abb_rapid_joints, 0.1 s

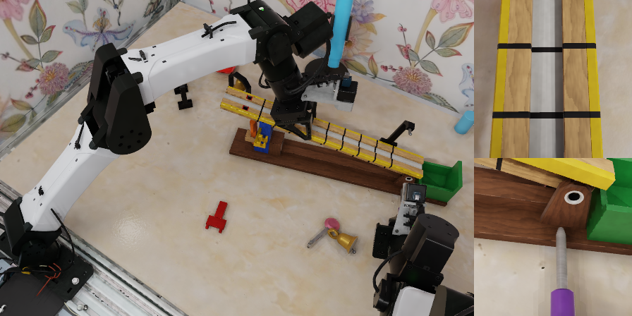R joints 9 102 33 37 -3 -13, 416 -235 35, 83 17 -54, 31 -94 17, 13. L joints -27 141 140 -69 20 43, 463 2 119, 13 -45 -88, -96 -28 0, 50. Camera -7 -140 714, 46 30 -83, 54 -84 -1
T_ROB_R: MoveAbsJ [8.9,101.9,32.5,37.1,-2.9,-13.4], vmax, fine, tool0;
T_ROB_R: g_MoveTo 13.2;
T_ROB_L: MoveAbsJ [-27.2,140.8,140.1,-69.3,20.3,43.0], vmax, fine, tool0;
T_ROB_L: g_MoveTo 50.0;

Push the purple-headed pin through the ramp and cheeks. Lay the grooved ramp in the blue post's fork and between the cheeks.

T_ROB_R: MoveAbsJ [9.2,101.6,32.2,40.9,-1.7,-12.8], vmax, fine, tool0;
T_ROB_R: g_MoveTo 0.0;
T_ROB_L: g_MoveTo 9.1;
